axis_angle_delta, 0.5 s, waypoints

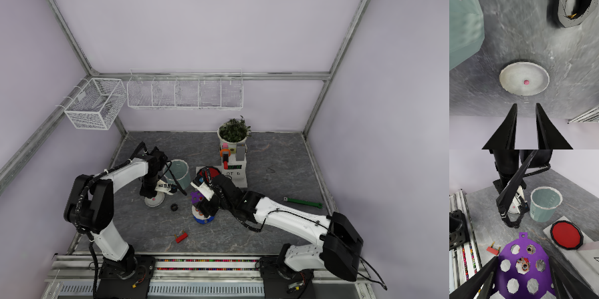R 210 24 188, 39 69 -61, 86 -51 -4, 75. L 291 277 65, 1 27 -96, -100 0 0, 26. Camera -132 -64 886, 64 0 -77, 0 -100 0

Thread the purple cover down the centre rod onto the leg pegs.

right position: 0.2 0.7 0.9; rotation: 0.47 -0.80 0.37 3.5; gripper: 3.4
left position: 0.0 0.0 0.0; gripper: 2.5
